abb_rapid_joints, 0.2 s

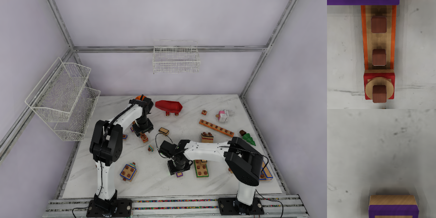R joints 59 108 67 -48 0 43, 170 -22 18, 0 1 -100, 27 -96 -1, 56. L joints -21 117 94 -67 0 -52, 363 164 77, 0 0 -100, 50 -87 0, 55. Camera -127 62 878, 65 -1 -76, -2 -100 0
T_ROB_R: MoveAbsJ [58.7,108.1,67.2,-47.8,0.2,43.4], vmax, fine, tool0;
T_ROB_R: g_MoveTo 56.2;
T_ROB_L: MoveAbsJ [-20.9,116.8,94.1,-67.2,-0.3,-51.6], vmax, fine, tool0;
T_ROB_L: g_MoveTo 55.2;

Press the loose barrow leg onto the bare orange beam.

T_ROB_R: MoveAbsJ [58.5,108.0,66.3,-47.8,0.3,43.6], vmax, fine, tool0;
T_ROB_R: g_MoveTo 55.6;
T_ROB_L: g_MoveTo 55.3;
